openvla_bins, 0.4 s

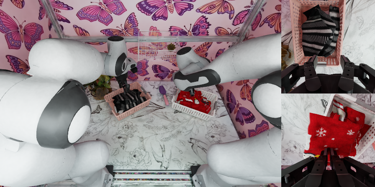R 325 -1 895, 37 62 70, 7 -76 64, 5. L -105 -28 863, 1 64 77, 57 63 -53, 50. Camera 890, 0 -64 -77

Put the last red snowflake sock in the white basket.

152 119 166 128 128 128 0 128 128 128 128 128 128 149
